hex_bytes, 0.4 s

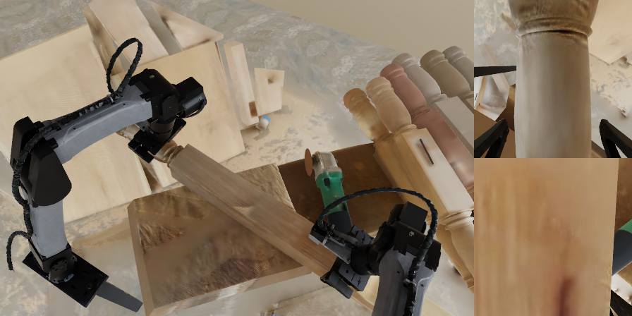R 214 773 177, -32 93 19, 56 3 83, 93. L -205 750 467, -28 94 19, 57 1 82, 93. Camera 912, 0 87 49, 100 0 0

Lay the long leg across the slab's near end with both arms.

8067FC7F680780580D7358077FD80B8097F17F7737
